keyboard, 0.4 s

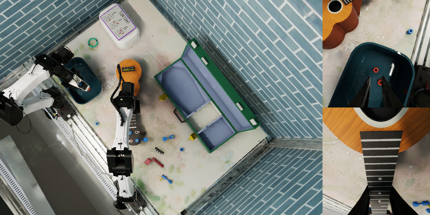R -152 1215 144, -1 100 0, 100 1 9, 36. L -398 1175 261, 42 87 -26, -53 0 -85, 25. Camera 1269, 0 99 13, 100 0 0

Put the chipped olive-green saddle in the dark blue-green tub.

R> x36 L> d11 r1 w8 k1 q2 j3 x1
